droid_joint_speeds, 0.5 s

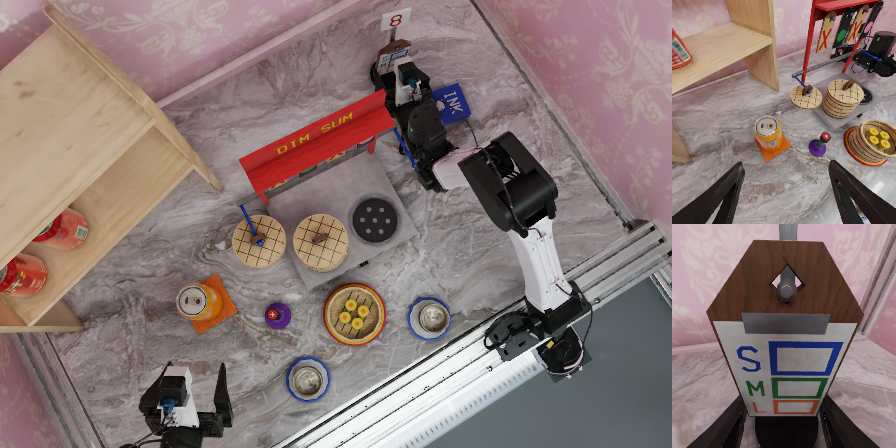R joints 4 136 62 66 15 2, 569 -319 63, 97 -21 -13, -22 -98 -1, 64. L joints 15 42 44 -42 39 28, 239 259 242, 73 -46 -50, -53 -84 0, 79. Camera 186 39 1144, 15 -9 -98, -51 -86 0

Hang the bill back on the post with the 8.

[0.00, 0.00, 0.00, 0.00, 0.00, 0.00, 0.46, 0.00, 0.00, 0.00, 0.00, 0.00, 0.00, 0.15]
